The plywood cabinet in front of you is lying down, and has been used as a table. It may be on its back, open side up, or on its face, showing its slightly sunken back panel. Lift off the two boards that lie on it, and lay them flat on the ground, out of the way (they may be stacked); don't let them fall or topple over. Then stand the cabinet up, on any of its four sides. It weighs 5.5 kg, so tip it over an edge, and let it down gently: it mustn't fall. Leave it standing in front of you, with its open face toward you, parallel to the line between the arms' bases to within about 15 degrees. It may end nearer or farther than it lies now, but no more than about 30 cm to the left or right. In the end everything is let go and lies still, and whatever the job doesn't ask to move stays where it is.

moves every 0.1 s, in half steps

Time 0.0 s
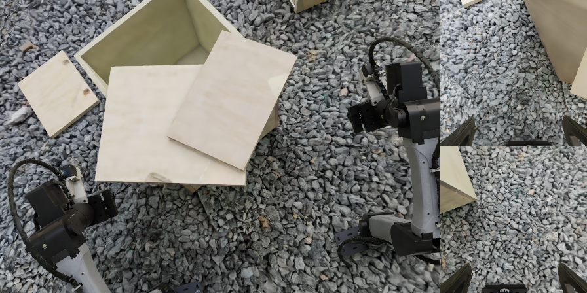C570 R563720341487589544596500530093 L394721290486589543596501529093

R476502495500504515500
R452504492501506530500
R430502487500508543493
R419492487504510551493
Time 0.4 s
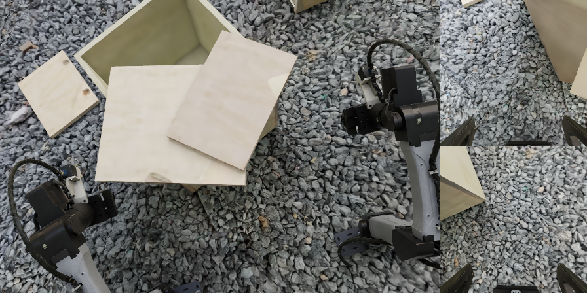C570 R557722339478588542596511527089 L394721290486589543596501529093

R416484490505510553492
R415484492504512555495
R416480495503512557494
R418478496503512559500
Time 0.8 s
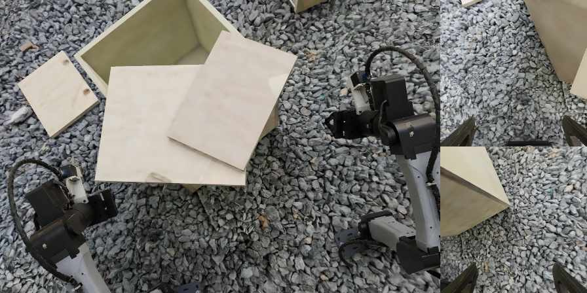C570 R546723336460581543592534521081 L394721290486589543596501529093

R420470496503512559494
R420466496504510560495
R421460499503508559493
R425458500503508559495
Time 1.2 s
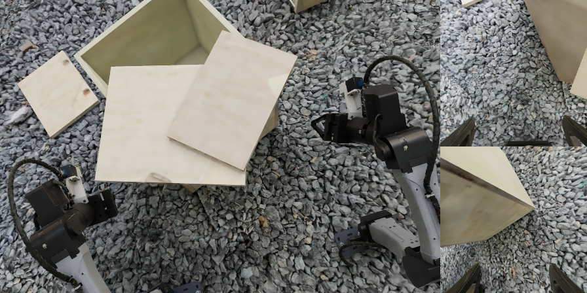C570 R535721334443569545581556516073 L394721290486589543596501529093

R428452502503508559494
R431450501502508561500
R434442500502508561494
R436438498502506561500
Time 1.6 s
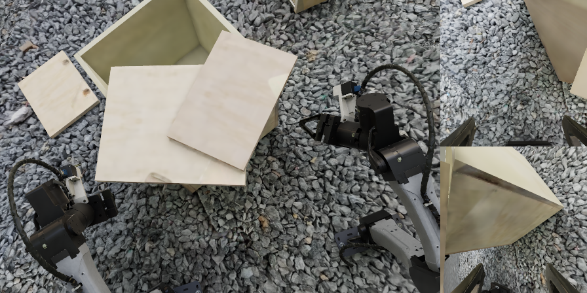C570 R526719333430554546565576510066 L394721290486589543596501529093

R440434500502506561500
R444432500502504561500
R446430500502504561500
R451426500504504562500
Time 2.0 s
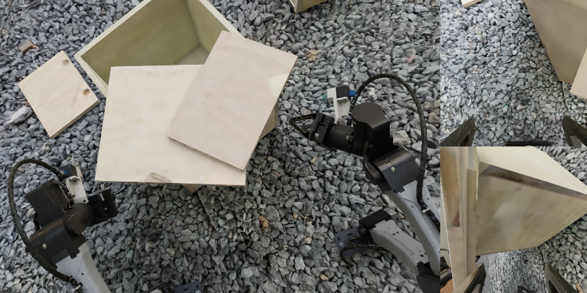C570 R518714332420537547544590505065 L394721290486589543596501529093

R454422497504504562500
R458418496504504562500
R465416497504504562500
R470416499504506562500
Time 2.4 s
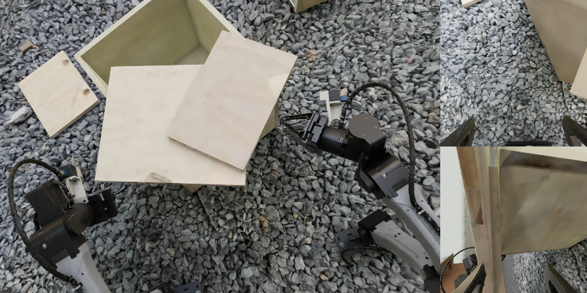C570 R512709331413519546522597501065 L394721290486589543596501529093

R482430502506506545500
R493440502509506532500
R503450503511506521500
R504464500509504514500
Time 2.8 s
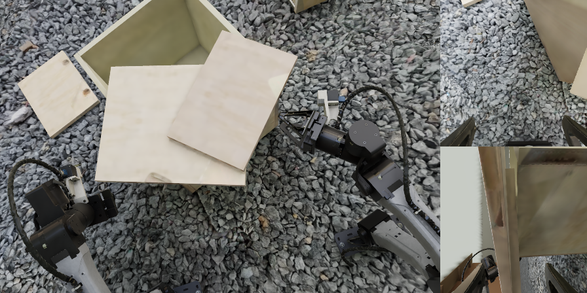C570 R509704331413506548506600500065 L394721290486589543596501529093

R503472497509502510500
R501476496508502507500
R501482498509500506500
R501490498505500504500
